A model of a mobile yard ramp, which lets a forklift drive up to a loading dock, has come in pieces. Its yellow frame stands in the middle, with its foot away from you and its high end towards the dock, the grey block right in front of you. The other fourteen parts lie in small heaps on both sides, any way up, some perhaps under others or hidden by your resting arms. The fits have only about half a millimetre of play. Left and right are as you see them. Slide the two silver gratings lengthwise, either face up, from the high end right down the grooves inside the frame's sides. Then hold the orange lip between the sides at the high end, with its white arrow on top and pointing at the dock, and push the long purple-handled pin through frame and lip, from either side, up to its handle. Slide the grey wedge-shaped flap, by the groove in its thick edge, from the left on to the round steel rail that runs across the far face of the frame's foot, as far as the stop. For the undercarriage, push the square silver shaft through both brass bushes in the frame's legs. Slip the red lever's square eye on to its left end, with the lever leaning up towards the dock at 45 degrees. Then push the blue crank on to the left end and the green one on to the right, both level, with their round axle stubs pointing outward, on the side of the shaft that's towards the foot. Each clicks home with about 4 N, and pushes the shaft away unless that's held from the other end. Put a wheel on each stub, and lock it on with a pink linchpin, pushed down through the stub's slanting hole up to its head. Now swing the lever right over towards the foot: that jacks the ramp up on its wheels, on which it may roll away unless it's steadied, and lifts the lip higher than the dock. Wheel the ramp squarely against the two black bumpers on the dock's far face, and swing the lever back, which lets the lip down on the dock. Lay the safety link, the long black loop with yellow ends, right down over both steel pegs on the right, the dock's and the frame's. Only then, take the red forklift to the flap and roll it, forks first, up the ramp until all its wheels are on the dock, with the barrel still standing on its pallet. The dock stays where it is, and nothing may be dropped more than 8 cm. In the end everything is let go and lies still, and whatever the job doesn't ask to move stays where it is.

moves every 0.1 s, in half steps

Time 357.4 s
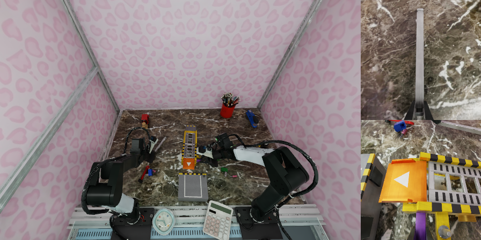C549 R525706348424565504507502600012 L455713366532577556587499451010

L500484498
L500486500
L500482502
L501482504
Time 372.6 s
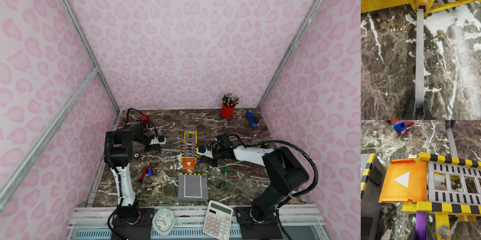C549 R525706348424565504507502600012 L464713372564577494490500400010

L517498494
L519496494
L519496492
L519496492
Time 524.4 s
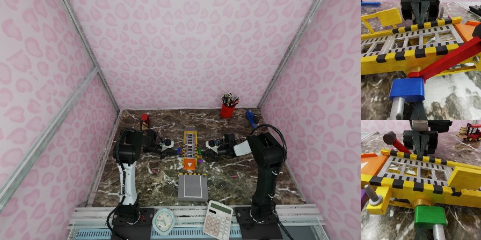C549 R530714364406534506507502600000 L490715366594534493493497400000

R480482494504490507500 L520476496505506493500
R482482492504490507500 L520476496505506493500
R482482494504490507500 L520476496507506492500
R480482492504490509500 L520476496507506492500
R480482492504490507500 L520476496505506493500
R480482494504490507500 L520476496505506493500
R480482492504488509500 L520476496505506493500
R480482492504488509500 L520476496505506493500
R480482492504488509500 L520476496505506493500
R480482492504490507500 L520476496505506493500
R487488495501492506500 L512484499503504495500
R493494497501496504500 L504490501503502497500
R497498497500498502500 L500494500502500500500
R500500498500500500500 L498498500
R502500498 L496498501
R505498497 L492496502
R510494498 L486492501
R516490499 L482490502
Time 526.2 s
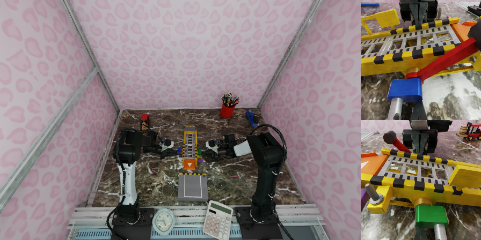C549 R530715364406534506507502600000 L491715365594533492492498400000

R524482497 L471484506
R532474497 L461478510
R541462501500500502500 L452474513501496506500
R546450502502502502500 L441476511500494510500
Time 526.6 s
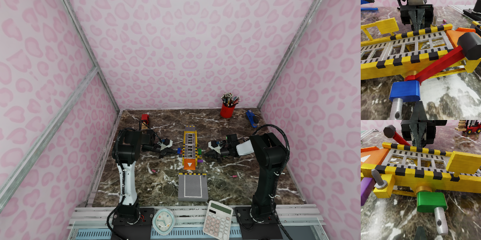C549 R535715363407537507510506599000 L489711365594532490490498400000

R557448508500508498500 L432482509500494520500
R564450513495512495500 L429486505502496530500
R578460518490520490500 L425498502505498544500
R584470521484526485500 L420510497506500556500
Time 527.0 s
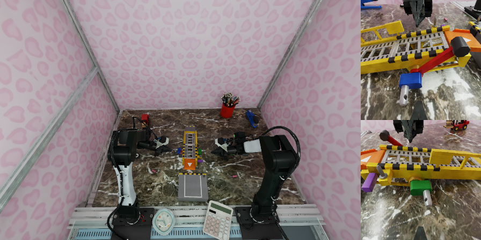C549 R546711365410541514519510598000 L482706366592538492492500400000

R567480514487522486500 L430518497503500551500
R567482516486524483500 L424524498502500555500
R574482519486526481500 L418526499503500559500
R566480520488522482500 L424526500501498553500
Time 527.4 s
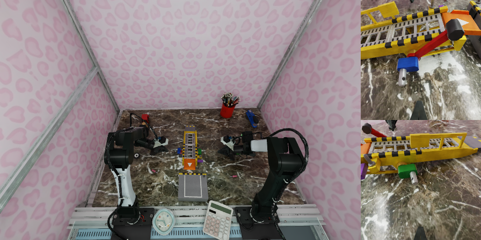C549 R557712367416550521533516593000 L476707365583555492490501401000

R575478525488526482540 L418520501504498556540
R579480524484530481540 L412520501505498558540
R567482518486526483540 L418520501501498553540
R576480520484528481516 L415518502502498557524
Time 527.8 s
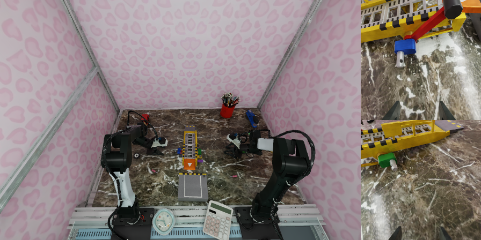C549 R568712370424559528547520586049 L470707365572570493488502401051

R580478521483530479510 L412518501503498561517
R567478518486526483500 L418516499502498555505
R578478518486528481500 L414512500504496556500
R582478519481530480500 L406514502503496561500
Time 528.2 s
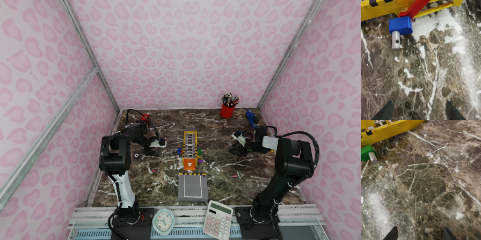C549 R578712372434568532560522577055 L464708365557582495486503401062

R572478519486526483500 L414514500502496555500
R580478519484530481500 L408512502502494557500
R581484515481530480500 L406510500503494561500
R570484513484526483500 L415506502504494554500
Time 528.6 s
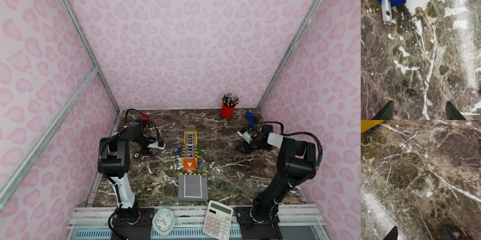C549 R590711375446576535573521565055 L457708365541591497485503401062

R579486516482530481500 L410504501505494558500
R585492512478532482500 L405506498503494561500
R574494509480528484500 L411506497502492555500
R580494511480530482500 L407506496503492559500
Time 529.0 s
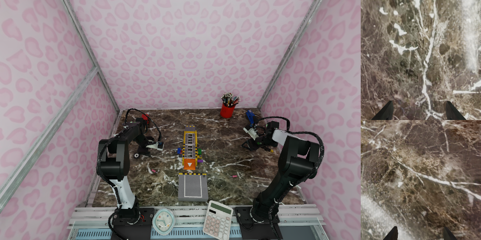C549 R601710378458583536583519553055 L451708365523597500483504402062

R584496508477532480500 L401506495503492563500
R574494509480528484500 L408506493502492557500
R582494509480530482500 L404506492503492559500
R585494506475534481500 L399504495505492562500
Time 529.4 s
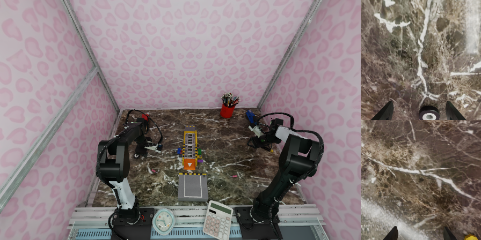C549 R612710380470589533591516539055 L444708364505600501482502402062

R574494509480528484500 L407502498506492556500
R581492507480530482500 L408498500506492556500
R580492503478532482500 L408496502508492556500
R577492504480528482500 L412496501507492552500
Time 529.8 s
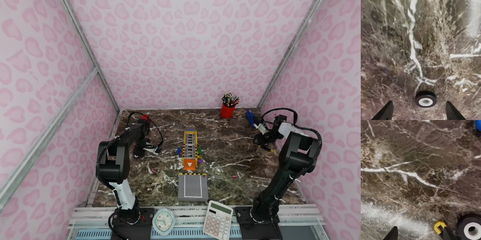C549 R623710383482594528596511524055 L437709364487599503480501402062

R570492501482526483500 L420494499506492548500
R560492495482524485500 L429492503507492541500
R554492496485522487500 L435492502506492538500
R549490498487518488500 L439492501505490534500
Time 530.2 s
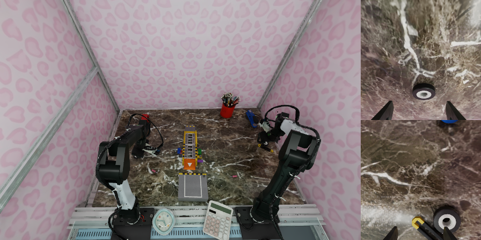C549 R631711384492597523599505513055 L434709364478597505479500402062

R540490497490514492500 L441492501505490532500
R536488496490512492500 L445492500506490527500
R532488497492512493500 L449492499506492525500
R532488497492510493500 L453492498503492524500
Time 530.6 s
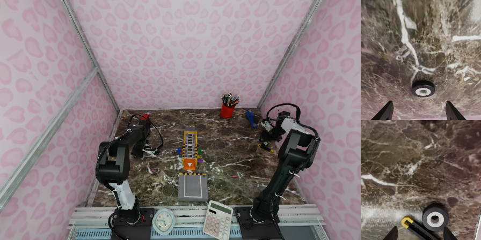C549 R634711384496598520600503507055 L433709364475597506480500402062

R532488497492510493500 L453490500503492522500
R533488499492510493500 L455492500503492522500
R526488496495508495500 L455492500503492522500
R520488496497506497500 L459492501502492520500
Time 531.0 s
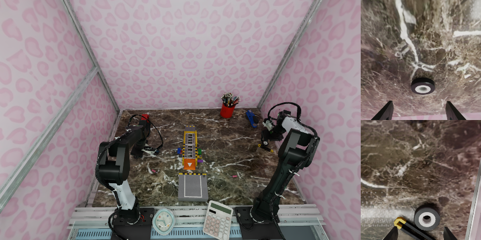C549 R637711385498598518600501504055 L431709364472596506480500402062

R515490495 L465494499501492516500
R513490495 L473494500503494512500
R513488495 L479496498502496510500
R511488495 L489498498
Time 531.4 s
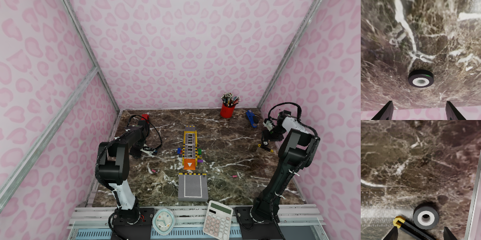C549 R637711384499599517600501503055 L428708364466594506483500402062

R512488497 L496498501
R508490500
R502494502
hold
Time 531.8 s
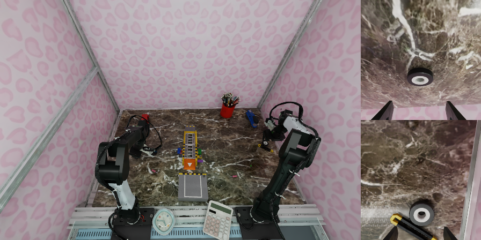C549 R639709384500599517600500502055 L427708364465593506483500401062

hold
hold
hold
R500504502500512500500 L498512500500498498500
R500510500500524500500 L492524500501496496500
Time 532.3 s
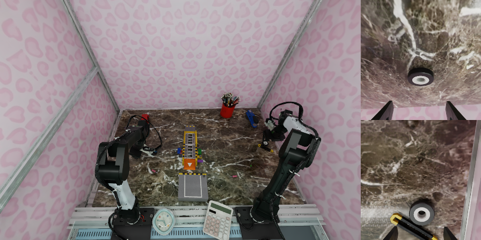C549 R639710384500599517600500500055 L427708364465593507483501401062

R500516500500536500500 L490532500
R502522498500542500500 L491538498
R499522494500532500500 L498538500
R495518495500520500500 L502540502
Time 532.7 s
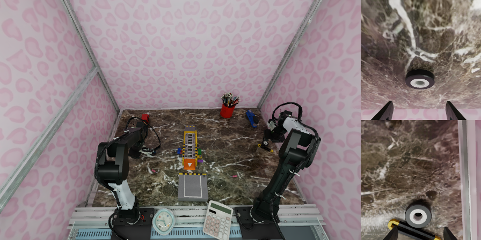C549 R640711384503599516599500483055 L425710364465593508485503401062

R494520499500510500500 L502542498495502497500
R495524503 L501544496493502497500
R492530502 L501540494491502498500
R492536500 L501538496491502498500
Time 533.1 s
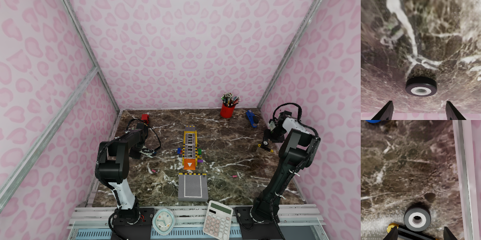C549 R640712384504598517598500480055 L425713365465593509485504401062

R491540498 L501534494491502498500
R491542498 L501530494491502498500
R489538498 L500528492491502498500
R489534498 L500526490491502498500
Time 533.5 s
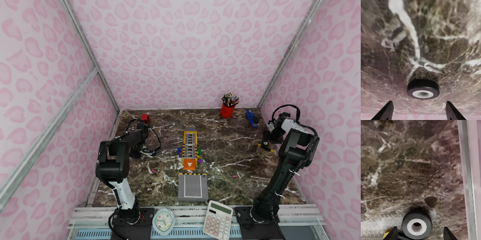C549 R640715384504598517598500479055 L425714365465593509486504401062

R491528498 L502526489491502498500
R491526498 L502526489491502498500
R491524496 L502522491491504498500
R490524494 L503514495495502497500
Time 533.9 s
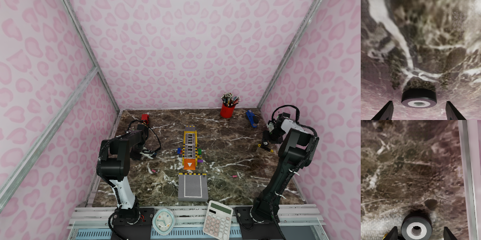C549 R641716385504598518598500479055 L425717364465594506485501401062

R490522494 L502504498498502498465
R489522494 L502500500500502498465
R490518494 L502500498500500500481
R493512497 L500500500500500500489
